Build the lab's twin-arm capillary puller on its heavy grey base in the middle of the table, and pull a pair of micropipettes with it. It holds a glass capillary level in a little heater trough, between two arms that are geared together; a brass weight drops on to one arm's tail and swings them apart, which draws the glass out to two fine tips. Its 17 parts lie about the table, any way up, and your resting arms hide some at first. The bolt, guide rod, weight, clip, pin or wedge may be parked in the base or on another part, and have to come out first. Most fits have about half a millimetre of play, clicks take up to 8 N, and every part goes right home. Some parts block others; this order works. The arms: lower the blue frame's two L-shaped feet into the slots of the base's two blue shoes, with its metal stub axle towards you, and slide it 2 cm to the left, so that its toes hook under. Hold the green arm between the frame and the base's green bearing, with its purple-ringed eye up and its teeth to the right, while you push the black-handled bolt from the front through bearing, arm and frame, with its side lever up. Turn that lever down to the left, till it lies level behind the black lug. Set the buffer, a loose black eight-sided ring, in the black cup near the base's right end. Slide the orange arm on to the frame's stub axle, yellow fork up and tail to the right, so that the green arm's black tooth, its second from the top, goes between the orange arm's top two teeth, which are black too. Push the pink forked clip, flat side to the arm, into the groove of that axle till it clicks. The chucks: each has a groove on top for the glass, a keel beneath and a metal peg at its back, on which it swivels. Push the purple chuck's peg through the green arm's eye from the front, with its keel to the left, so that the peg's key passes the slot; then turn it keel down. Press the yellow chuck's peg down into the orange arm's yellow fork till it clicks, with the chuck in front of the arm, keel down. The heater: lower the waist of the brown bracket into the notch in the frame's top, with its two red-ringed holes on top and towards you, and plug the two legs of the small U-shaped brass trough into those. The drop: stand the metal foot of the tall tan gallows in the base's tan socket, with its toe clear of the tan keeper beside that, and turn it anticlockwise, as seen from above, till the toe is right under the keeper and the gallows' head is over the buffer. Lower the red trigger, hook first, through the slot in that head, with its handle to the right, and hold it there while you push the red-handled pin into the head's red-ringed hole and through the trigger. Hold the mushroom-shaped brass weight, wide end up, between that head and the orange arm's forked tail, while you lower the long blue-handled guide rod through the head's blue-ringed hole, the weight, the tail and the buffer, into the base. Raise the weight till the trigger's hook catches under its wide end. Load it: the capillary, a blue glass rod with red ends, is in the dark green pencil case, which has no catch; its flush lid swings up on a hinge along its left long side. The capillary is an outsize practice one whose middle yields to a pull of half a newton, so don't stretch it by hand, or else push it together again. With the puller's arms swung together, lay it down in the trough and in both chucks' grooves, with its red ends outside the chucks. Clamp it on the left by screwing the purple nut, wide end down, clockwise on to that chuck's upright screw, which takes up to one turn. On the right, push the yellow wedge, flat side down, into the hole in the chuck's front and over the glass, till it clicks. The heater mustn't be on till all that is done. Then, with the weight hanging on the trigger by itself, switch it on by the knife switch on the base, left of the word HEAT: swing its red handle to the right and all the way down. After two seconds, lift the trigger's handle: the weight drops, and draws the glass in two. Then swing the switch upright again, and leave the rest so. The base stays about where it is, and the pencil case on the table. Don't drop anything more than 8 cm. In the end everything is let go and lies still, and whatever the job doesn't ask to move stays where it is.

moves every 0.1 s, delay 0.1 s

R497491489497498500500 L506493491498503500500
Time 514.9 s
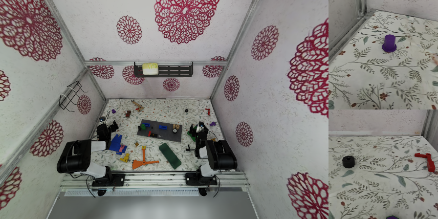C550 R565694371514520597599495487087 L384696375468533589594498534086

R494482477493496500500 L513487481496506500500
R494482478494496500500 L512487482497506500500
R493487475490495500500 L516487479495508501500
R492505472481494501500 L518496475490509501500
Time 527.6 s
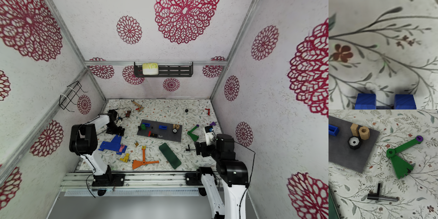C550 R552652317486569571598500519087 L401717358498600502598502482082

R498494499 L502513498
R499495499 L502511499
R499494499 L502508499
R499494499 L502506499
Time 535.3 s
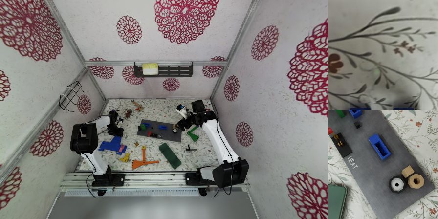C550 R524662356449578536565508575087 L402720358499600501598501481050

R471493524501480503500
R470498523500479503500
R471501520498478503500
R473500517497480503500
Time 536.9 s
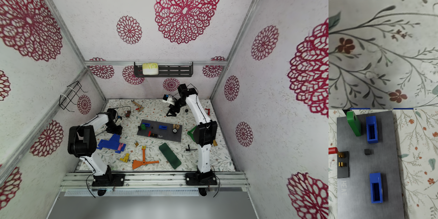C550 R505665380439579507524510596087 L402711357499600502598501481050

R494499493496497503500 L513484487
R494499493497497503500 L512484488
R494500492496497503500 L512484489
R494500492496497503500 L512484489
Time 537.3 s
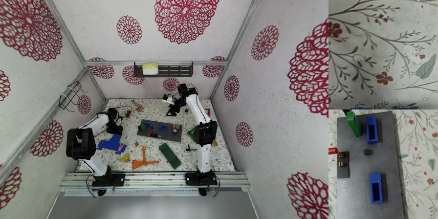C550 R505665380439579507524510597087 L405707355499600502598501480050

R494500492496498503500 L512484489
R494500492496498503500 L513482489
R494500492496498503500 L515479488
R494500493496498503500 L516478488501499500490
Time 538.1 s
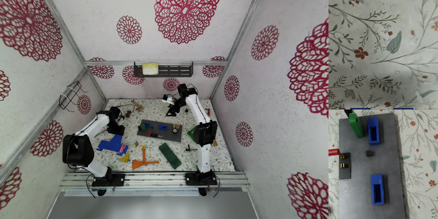C550 R505664380438578507524511597087 L413697349499600502598502479050

R497501494497498502500 L508489493501499500490
R497501494497498502500 L508490494
R497501494497498502500 L507490495
R497501494497498502500 L507490496
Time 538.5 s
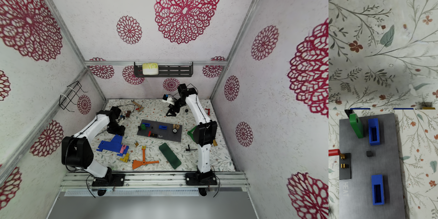C550 R505664380438578506523511597087 L414695347499600502598502479050

R497501494497498502500 L505492497
R497501495497499501500 L504494498
R498502497 L503496498
R499502498 L502496499
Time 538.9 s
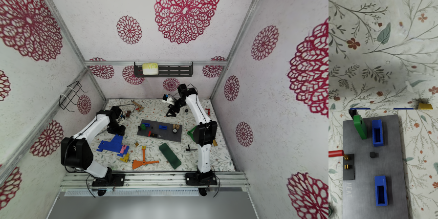C550 R504664379437577505522512597087 L415693347499600502598502479050

R499502499 L502496500
L502496500
R499502500 L502497500
R499502500 L502497500
R499502500 L502497500
L502498500
R500502500 L502498500
L502498500
L502498500
L502498500
L502498500
hold
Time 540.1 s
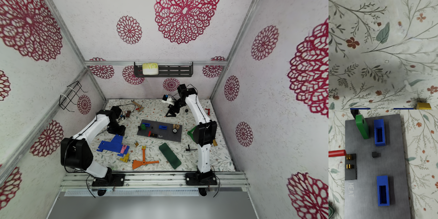C550 R504665378437577504522513597087 L416693347499600503598502480050

hold
hold
L509489496501500501490
L518477492502501502490
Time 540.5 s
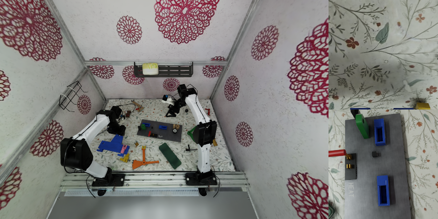C550 R504665378437578503522514597087 L416692347499600503598502480050

L525468489503501502490
L517474490502500502490
L515477490502498503490
L517478490502498504490
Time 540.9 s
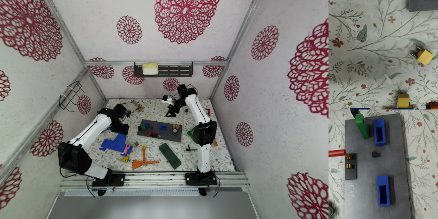C550 R504665378437578503522514597087 L425683345500600508597502476050

L522473492503499504490
L518478495503499503490
L516479499505498504490
L518480502506498506490
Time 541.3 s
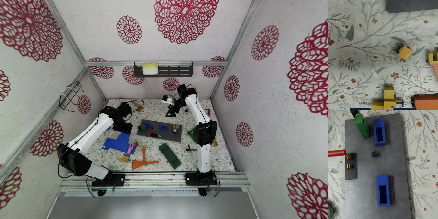C550 R504665378437578503522514597087 L434674343499599512597504474050

L524476506509500507490
L520483507507500505490
L518490513508499506490
L519492518510499508490
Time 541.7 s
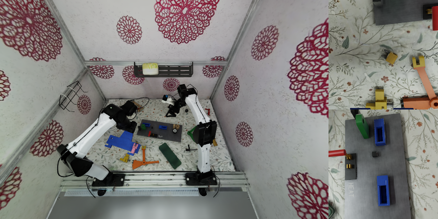C550 R504665378437578503522514597087 L442665342498598522596508472050

L526488524513500508490
L532487530518502507490
L530488535521501507490
L521493532518500506490
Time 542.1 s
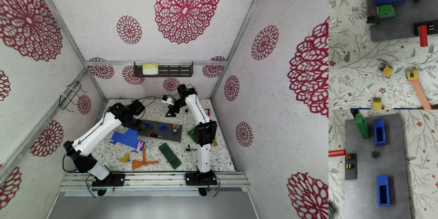C550 R504665378437578503522514597087 L451660346494594533594516470050

L523494538522500505490
L525493543525501504490
L528493547529501502490
L531496548531502501490
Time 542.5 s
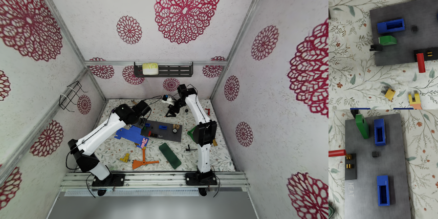C550 R504665378437578503522514597087 L459656354493585553593525472050

L529499547531502500490
L528494547533502498490
L526487545535502494490
L525479543536502490490
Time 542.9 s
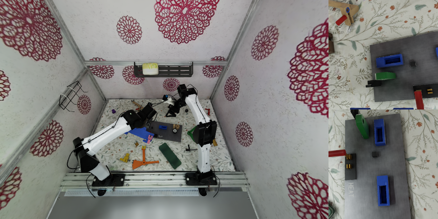C550 R504665378437578503522514597087 L465661362494574567591532473050

L524473540537501487490
L524470538538501485490
L524469535537501482490
L522468531536501481490
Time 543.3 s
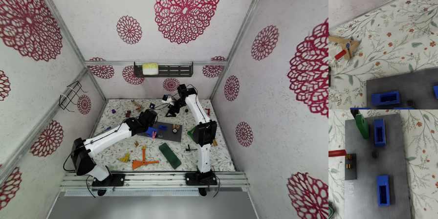C550 R504665378437578503522514597087 L471663370503553585592531477050

L521464528535500478490
L519461524535500475490
L516460520533500473490
L514463517532500473490
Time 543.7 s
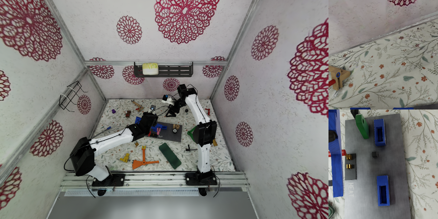C550 R504665378437578503522514597087 L477662375512531594595522480050

L511468514529500473490
L510473512526500474490
L508488509520500479490
L507497506516500483490
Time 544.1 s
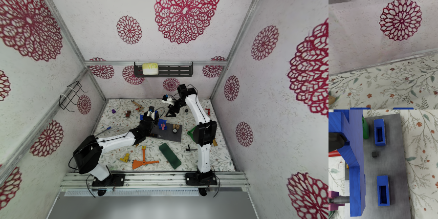C550 R504665378437578503522514597087 L480660378517513598598510482050

L505505504513500487490
L502507502511500490490
L500505502510499492490
L499499501509499492490
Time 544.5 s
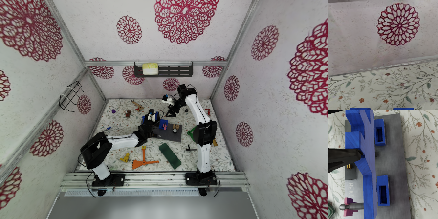C550 R504665378437578503522514597087 L481668379518507598598505482050

L499496501509499492490
L498497501508499493490
L498499501507499493490
L498502501507499494490
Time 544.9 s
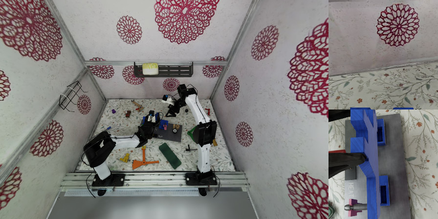C550 R504665378437578503522514597087 L481669379518505598598503482050

L498502501506499495490
L498502501506499495490
L497498500506499495490
L497496500507499494490
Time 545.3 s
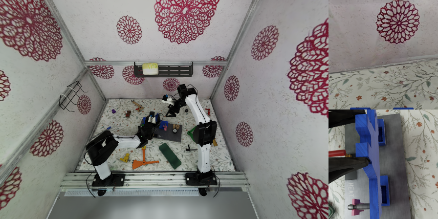C550 R504665378437578503522514597087 L482672380518505598598503482050

L497494500507499494490
L498494500506499495490
L498494500506499495490
L497494500506499495490
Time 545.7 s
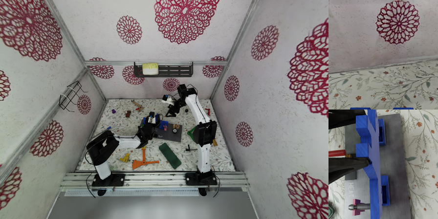C550 R504665378437578503522514597087 L482672380518504598598502482050

L497494500506499495490
L497494500506499495490
L497494500506499495490
L497494500506499495490
L498493500505499496490
L498491500506499495490
L498490501506499495490
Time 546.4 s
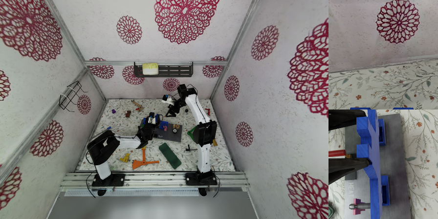C550 R504665378437578503522514597087 L481673379518504598598503482050

L498490501506499495490
L498490501505499495490
L498491500505499495490
L498491500505499495490
L498491500505499495490
L498491500505499495490
L498491501505499495490
L498491501505499495490
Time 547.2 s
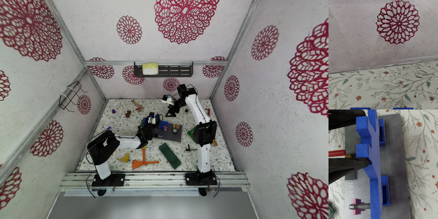C550 R504665378437578503522514597087 L481673379518503598598503482050

L498492500505499496490
L499491500504499496490
L499492500504499496490
L499492500504499496490
